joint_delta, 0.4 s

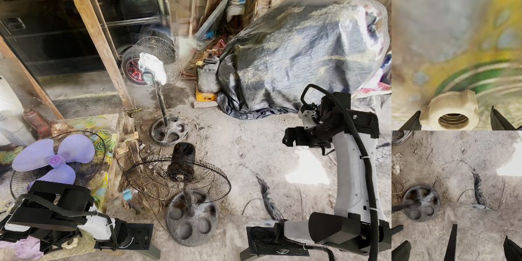R joints -14 78 99 -84 -6 -10, 279 -356 299, 46 1 -89, -2 -100 -2, 92. L joints 92 89 46 -53 -4 57, -21 523 17, -8 -9 -99, 57 -82 3, 67. Camera -122 0 812, 66 4 -75, 3 -100 -2

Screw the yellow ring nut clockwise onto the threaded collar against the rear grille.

L501502494515494505458
